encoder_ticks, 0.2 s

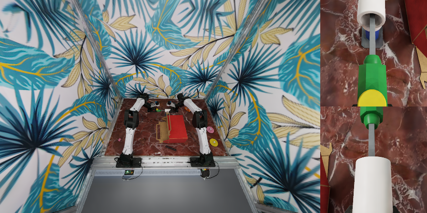R joints 15 141 127 -62 -43 -68, 478 -60 92, -2 70 -71, 100 -2 -5, 33. L joints -11 139 124 -64 45 74, 477 93 96, -1 -70 -71, -100 0 2, 26. Camera -105 62 890, 63 -2 -78, -1 -100 2
2215,3654,3494,1338,1561,1273,33,1928,3630,3462,1317,2554,2895,26

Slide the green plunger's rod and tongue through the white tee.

2215,3654,3494,1338,1561,1273,0,1917,3633,3464,1332,2558,2880,0
